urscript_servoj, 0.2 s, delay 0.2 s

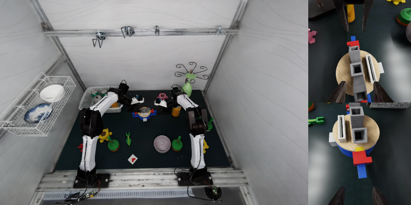R joints 9 127 102 -52 -45 -73, 444 -111 99, 5 72 -69, 100 -5 1, 41. L joints -19 131 118 -60 45 70, 439 38 138, -3 -73 -68, -100 7 -3, 41. Camera -135 -60 882, 65 -1 -76, -2 -100 0
servoj([0.1532, 2.2096, 1.7854, -0.9106, -0.7928, -1.2671]) # right
rq_move(137) # right
servoj([-0.3337, 2.2843, 2.0565, -1.0518, 0.7798, 1.2184]) # left
rq_move(136) # left

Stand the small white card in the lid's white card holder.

servoj([0.1522, 2.2027, 1.8092, -0.9637, -0.7878, -1.3036]) # right
rq_move(136) # right
servoj([-0.4594, 1.9588, 1.7976, -1.0511, 0.4564, 1.2863]) # left
rq_move(65) # left
